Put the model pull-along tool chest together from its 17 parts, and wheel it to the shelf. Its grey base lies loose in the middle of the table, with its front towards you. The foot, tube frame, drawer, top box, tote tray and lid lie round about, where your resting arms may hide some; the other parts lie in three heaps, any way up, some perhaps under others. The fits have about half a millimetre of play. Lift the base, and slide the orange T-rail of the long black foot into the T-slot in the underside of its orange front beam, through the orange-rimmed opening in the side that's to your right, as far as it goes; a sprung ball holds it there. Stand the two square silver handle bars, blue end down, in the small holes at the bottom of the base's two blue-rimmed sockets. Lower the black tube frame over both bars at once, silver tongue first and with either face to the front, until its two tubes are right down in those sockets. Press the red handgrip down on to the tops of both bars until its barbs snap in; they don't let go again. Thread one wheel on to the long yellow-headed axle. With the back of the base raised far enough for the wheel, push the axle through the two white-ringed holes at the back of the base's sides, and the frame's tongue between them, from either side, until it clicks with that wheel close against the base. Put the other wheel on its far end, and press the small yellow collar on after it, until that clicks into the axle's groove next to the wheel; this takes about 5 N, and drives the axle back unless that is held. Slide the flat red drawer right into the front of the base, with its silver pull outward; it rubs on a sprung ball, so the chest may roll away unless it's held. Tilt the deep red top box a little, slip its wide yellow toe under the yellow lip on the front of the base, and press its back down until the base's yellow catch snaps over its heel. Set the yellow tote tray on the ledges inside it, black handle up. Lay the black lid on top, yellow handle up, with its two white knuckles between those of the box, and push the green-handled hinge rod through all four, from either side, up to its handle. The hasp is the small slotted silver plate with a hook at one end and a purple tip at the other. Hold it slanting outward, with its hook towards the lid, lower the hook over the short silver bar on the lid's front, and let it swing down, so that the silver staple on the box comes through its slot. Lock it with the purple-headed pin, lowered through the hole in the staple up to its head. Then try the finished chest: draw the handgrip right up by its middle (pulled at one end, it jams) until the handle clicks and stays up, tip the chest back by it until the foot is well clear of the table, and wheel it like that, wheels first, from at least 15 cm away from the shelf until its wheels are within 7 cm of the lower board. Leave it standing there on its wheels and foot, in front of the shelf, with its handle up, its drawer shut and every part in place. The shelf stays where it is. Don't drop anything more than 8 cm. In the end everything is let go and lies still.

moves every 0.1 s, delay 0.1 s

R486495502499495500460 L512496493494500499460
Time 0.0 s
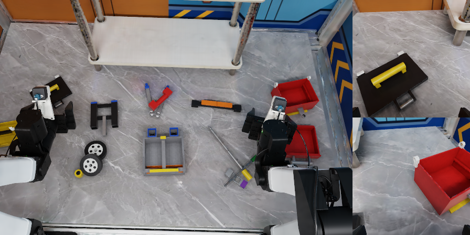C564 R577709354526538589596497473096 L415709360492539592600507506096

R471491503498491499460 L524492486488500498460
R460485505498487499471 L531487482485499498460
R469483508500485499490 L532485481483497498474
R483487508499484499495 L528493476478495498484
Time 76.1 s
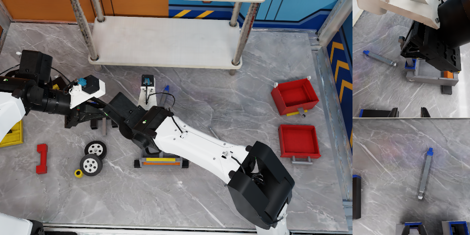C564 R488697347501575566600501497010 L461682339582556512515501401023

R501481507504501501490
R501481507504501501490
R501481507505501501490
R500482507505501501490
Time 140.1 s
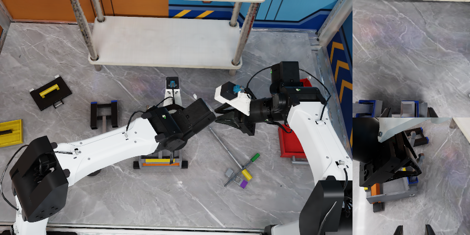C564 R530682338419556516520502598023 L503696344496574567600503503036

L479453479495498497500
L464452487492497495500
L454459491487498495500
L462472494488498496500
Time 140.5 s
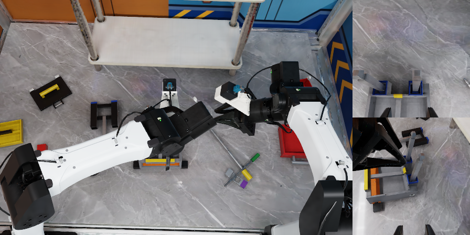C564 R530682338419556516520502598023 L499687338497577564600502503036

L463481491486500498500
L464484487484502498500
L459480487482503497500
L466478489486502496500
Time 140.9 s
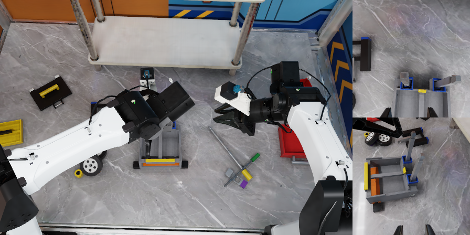C564 R530682338419556516520502598023 L487683339495584554600502507036

L465479490486502496540
L465481490484503495540
L462482490482503495540
L461489498481502494521
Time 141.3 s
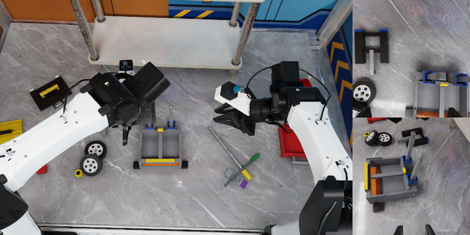C564 R530682338419556516520502598023 L475681339494591541600502510079

L465498502481503494511
L471506504481505494500
L479517508481505494500
L485525511481505495500
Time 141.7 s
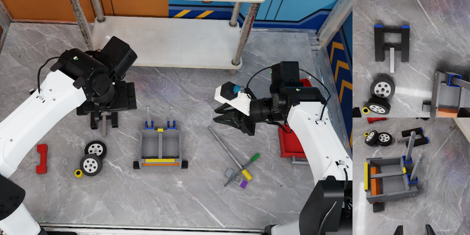C564 R530682338419556516520502598023 L462682343496597526599501513095

L489528514482505494500
L494516509487504494500
L494514510489504494500
L492514512488503494500
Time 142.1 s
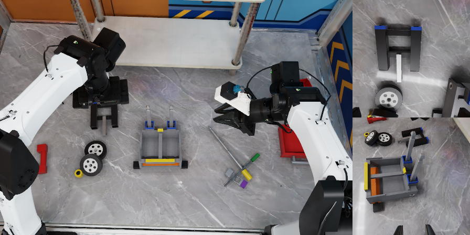C564 R530682338419556516520502598023 L457693349497599510599502512095

L490519516487503494500
L490517511488502495500
L492514505488502495500
L495507503490502495500
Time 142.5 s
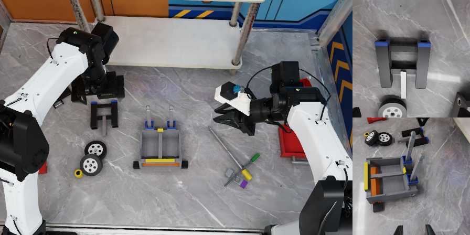C564 R530682338419556516520502598023 L453701356498600500599502512095

L497505504491502495500
L494505502491501495500
L495504499491501496500
L496502498492501496500
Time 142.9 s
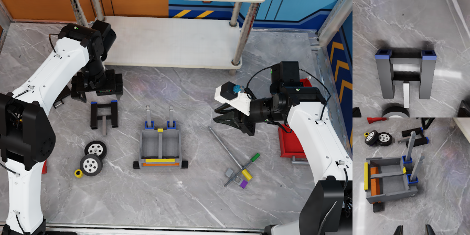C564 R530682338419556516520502598023 L451705360499600494599501511095

L498500497493501496500
L498500497493501496500
L497500497493500496500
L497500498493500496500
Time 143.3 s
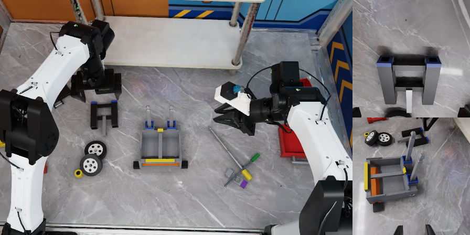C564 R530682338419556516520502598023 L450707362500600491599501510095

L498499495494500496500
L499496494495500496500
L501494492495500496500
L501494492495500496500
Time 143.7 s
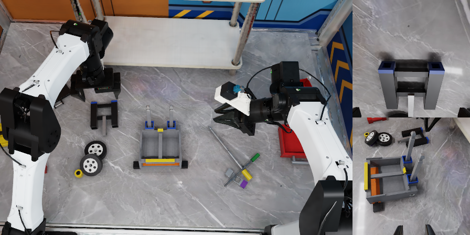C564 R530682338419556516520502598023 L449708363500599489599501510095

L501494493496500496500
L501495493496500496500
L500496494497500497500
L500496496
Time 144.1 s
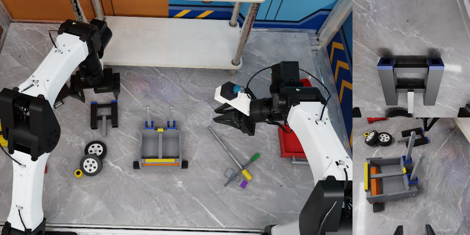C564 R530682338419556516520502598023 L449708361502599486599500510095

L501497498
L501498499
hold
hold
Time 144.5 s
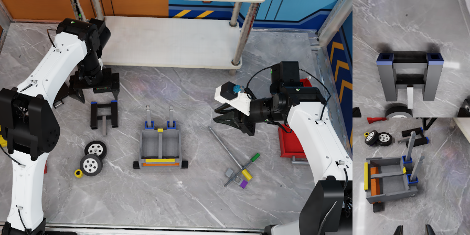C564 R530682338419556516520502598023 L449707361503599485599498510095

hold
L501513499498500501500
L502523498497500501500
L502528497496500502500
L503531497496500502500
L504528499
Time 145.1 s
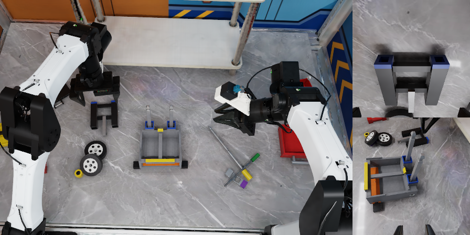C564 R530682338419556516520502598023 L449711359502598482599499510095

L503524500
L503519501
L503517502
L503515501
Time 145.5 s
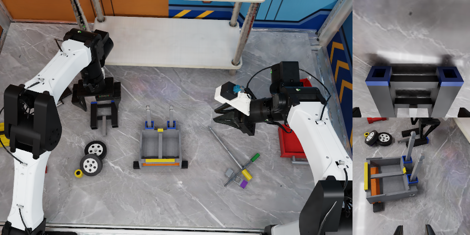C564 R530682338419556516520502598023 L449717359502598480599500510095

L503515500
L503514500
L503513501
L503510501
